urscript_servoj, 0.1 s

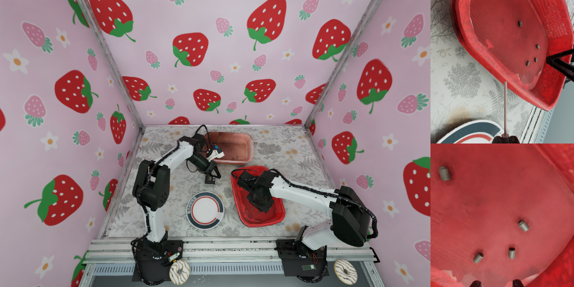R joints 51 85 57 -65 7 94, 162 -136 73, 5 -10 -99, -68 -73 4, 22. L joints -23 110 86 -65 49 17, 283 47 133, -29 -71 -64, -52 -45 73, 4. Camera -124 63 878, 63 0 -77, -1 -100 0
servoj([0.8840, 1.4844, 0.9942, -1.1259, 0.1135, 1.6321]) # right
rq_move(195) # right
servoj([-0.4011, 1.9238, 1.5036, -1.1413, 0.8610, 0.3038]) # left
rq_move(243) # left

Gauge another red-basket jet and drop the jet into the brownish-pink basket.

servoj([0.8899, 1.4791, 0.9814, -1.1604, 0.1021, 1.6390]) # right
rq_move(194) # right
rq_move(255) # left
